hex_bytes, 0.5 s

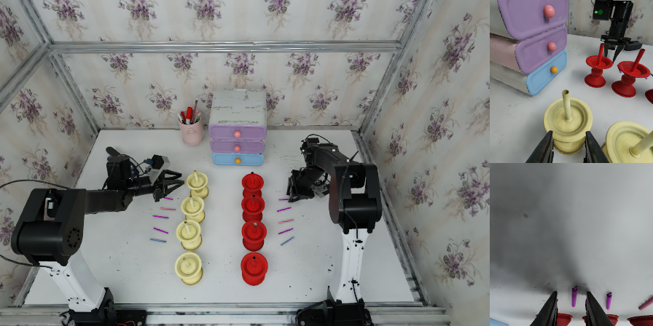R 172 846 538, -35 94 -2, 7 0 -100, 28. L -209 742 537, 88 26 41, 43 -2 -90, 31. Camera 861, 1 77 63, 100 -1 0

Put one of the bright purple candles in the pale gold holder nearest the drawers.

800800800800800800FFF800800800800800800AEB
